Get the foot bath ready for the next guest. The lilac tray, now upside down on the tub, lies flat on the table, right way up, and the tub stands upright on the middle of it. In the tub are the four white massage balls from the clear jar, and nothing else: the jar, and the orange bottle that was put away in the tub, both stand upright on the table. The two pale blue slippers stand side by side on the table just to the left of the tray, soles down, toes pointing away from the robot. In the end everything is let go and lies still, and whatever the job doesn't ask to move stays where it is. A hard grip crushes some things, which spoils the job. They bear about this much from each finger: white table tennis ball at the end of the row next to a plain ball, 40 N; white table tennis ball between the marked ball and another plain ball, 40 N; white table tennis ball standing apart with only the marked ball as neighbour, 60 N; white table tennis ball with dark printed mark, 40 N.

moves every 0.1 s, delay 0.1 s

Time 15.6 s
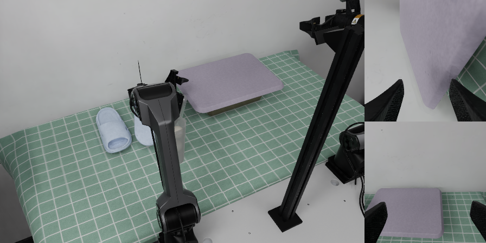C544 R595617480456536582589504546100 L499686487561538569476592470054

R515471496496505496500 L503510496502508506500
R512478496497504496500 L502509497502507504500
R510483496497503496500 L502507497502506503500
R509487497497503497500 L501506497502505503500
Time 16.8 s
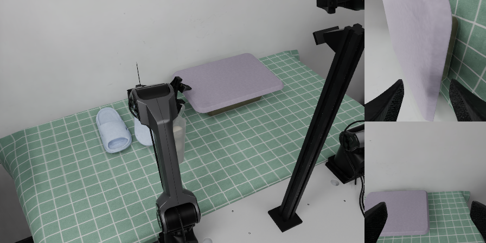C544 R602599478466541585593500537100 L501692484567543561461590479054

R502499499
R501502499
R500503499
R500503499
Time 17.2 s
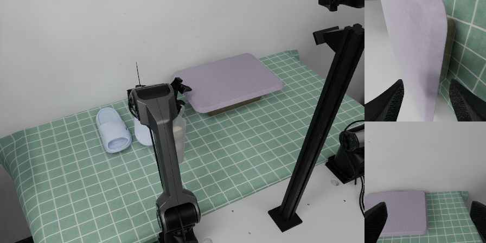C544 R603598478467541585593499536100 L501692483567543560461590479054

R501503499
R501502499
hold
hold
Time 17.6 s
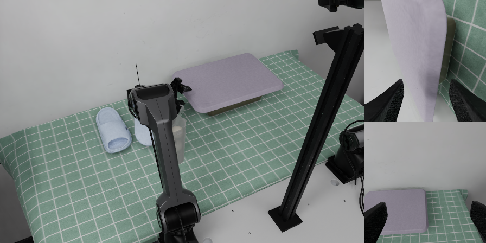C544 R603599478467542585593499536100 L501692484568543560461590480054

hold
hold
L503504498500501500500
L505509496501502500500
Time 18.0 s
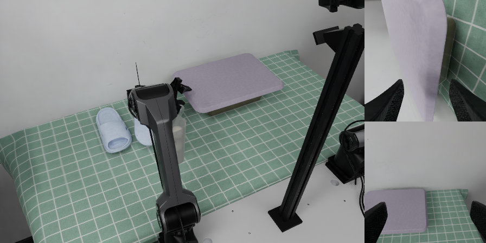C544 R603599478467542584593499536100 L501692484568543560461590480054

L509513497501503500500
L513516498501503500500
L514513501
L515510503
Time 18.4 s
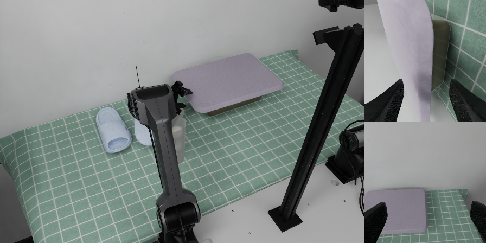C544 R603599478467542584593499536100 L502696483569543558460590482054

L513507505
L510506506
L506504505500499500460
L504501504500499500460
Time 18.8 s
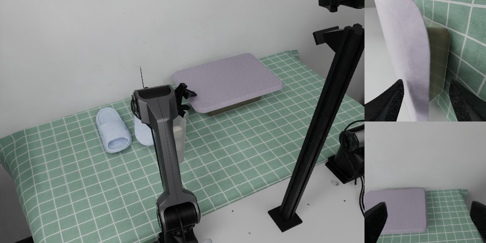C544 R603599478467542584593499536100 L506698484571542557461590482039

L502502503500499500461
L499509501499498503476
L499509501499498503476
L498510501498498503476
